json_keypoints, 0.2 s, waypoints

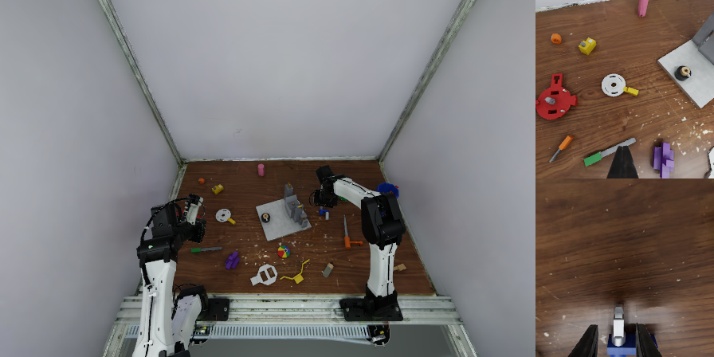R 436 -196 33, 24 -4 -97, -18 -98 0, 33. L 238 298 228, 68 -21 -70, -28 -96 2, 0. Camera -130 49 910, 64 2 -77, 0 -100 -2
{"right": {"points": [406.7, -190.9, 149.1, 440.7, -170.1, 32.8, 430.9, -222.3, 32.8]}, "left": {"points": [155.9, 323.9, 311.4, 235.1, 288.6, 228.0, 240.8, 307.7, 227.6]}}

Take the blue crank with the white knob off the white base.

{"right": {"points": [409.3, -191.5, 138.3, 443.6, -171.0, 22.1, 434.1, -222.8, 22.1]}, "left": {"points": [149.6, 324.1, 319.3, 233.1, 290.2, 239.5, 238.4, 309.4, 239.3]}}
